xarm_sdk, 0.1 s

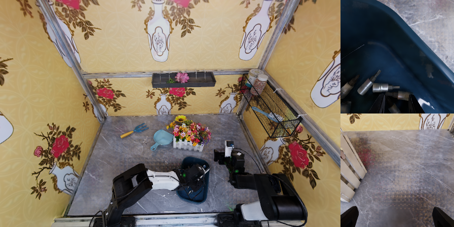R 350 -307 83, 90 1 -43, 0 -100 -3, 93. L 203 -139 24, 29 -52 -80, -85 -53 4, 30. Camera -104 13 892, 70 0 -71, -2 -100 -2
right.set_servo_cartesian([350.0, -306.6, 83.5, -175.5, -64.4, -4.3])
right.set_gripper_position(850)
left.set_servo_cartesian([202.7, -138.6, 24.5, 177.1, -36.6, -56.2])
left.set_gripper_position(274)

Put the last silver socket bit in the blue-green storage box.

right.set_servo_cartesian([350.1, -306.5, 83.7, -175.5, -64.5, -4.3])
left.set_servo_cartesian([191.0, -126.4, 42.4, 179.9, -33.4, -60.9])
